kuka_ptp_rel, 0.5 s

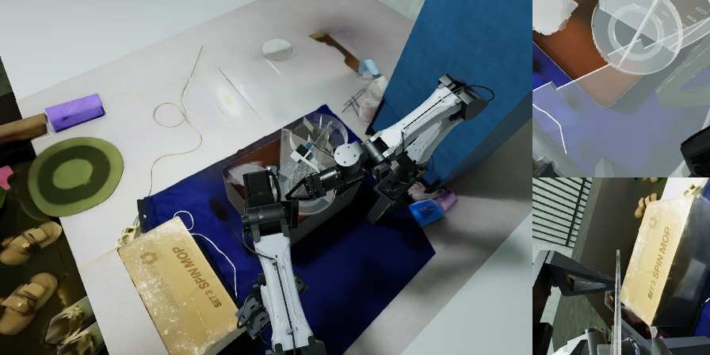R joints 75 84 50 12 10 67, 143 119 299, 40 84 -37, 27 -49 -83, 44. L joints -29 48 52 -67 17 12, 142 173 283, 25 -47 -85, -74 -66 15, 84. Camera -99 420 1023, 39 -34 -86, -66 -75 0

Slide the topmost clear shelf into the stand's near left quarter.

R: PTP_REL {A1 -0.15, A2 0.03, A3 -0.04, A4 -0.02, A5 -0.16, A6 -0.06}
R: GRIP(42.4)
L: PTP_REL {A1 -0.30, A2 -0.04, A3 -0.01, A4 0.11, A5 -0.14, A6 -0.28}
L: GRIP(79.6)
